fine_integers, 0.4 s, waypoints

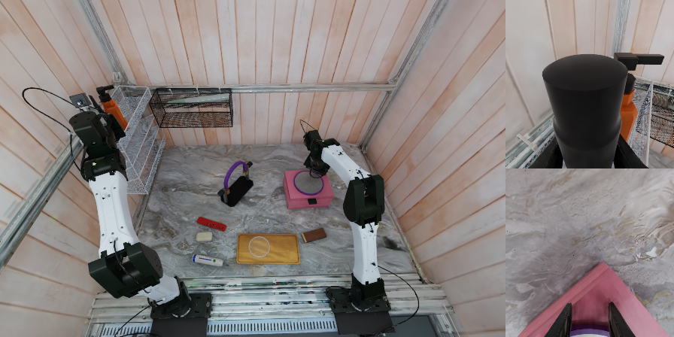R 508 -250 108, 33 -26 -91, -61 -79 0, 34. L 436 516 475, 87 49 -8, 49 -87 2, 43. Camera -115 59 895, 63 -1 -78, -3 -100 -1
50771,-25042,10836,27795,-9519,6036,3422,43630,51632,47469,-20173,-5531,-18745,4332

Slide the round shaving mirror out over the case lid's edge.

50772,-25038,10835,27797,-9520,6036,3318,43389,51511,46514,-20459,-5627,-18503,0
